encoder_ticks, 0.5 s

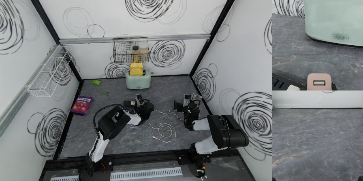R joints -3 87 15 56 -2 1, 372 -320 96, 96 -3 -28, -3 -100 -1, 92. L joints -51 124 65 28 -60 -30, 412 19 81, 95 21 -25, 22 -97 3, 26. Camera -95 62 827, 63 -4 -77, -7 -100 0
2010,3039,2219,2687,2030,2055,92,1462,3460,2789,2364,1361,1710,26

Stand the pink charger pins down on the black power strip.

2010,3039,2219,2687,2030,2055,92,1462,3503,2772,2395,1365,1716,0
